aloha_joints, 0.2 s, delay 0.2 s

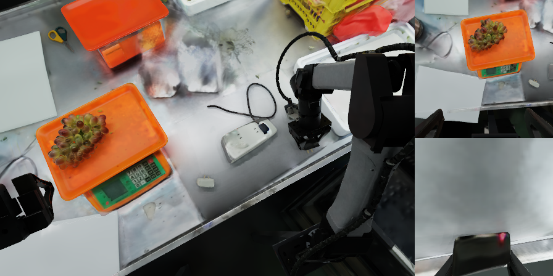R joints -23 130 74 -57 16 -17, 246 -363 24, -45 -11 -89, -1 -99 13, 54. L joints 13 76 97 -83 6 12, 274 256 393, 48 0 -88, 0 -100 0, 93. Camera 137 26 729, 33 -14 -93, -39 -92 0
[0.231, 1.331, 1.698, -1.452, 0.106, 0.208, 1.00, -0.399, 2.265, 1.297, -0.998, 0.276, -0.302, 0.57]

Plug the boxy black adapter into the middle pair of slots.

[0.231, 1.331, 1.698, -1.452, 0.106, 0.208, 1.00, -0.396, 2.247, 1.297, -1.010, 0.273, -0.291, 0.13]
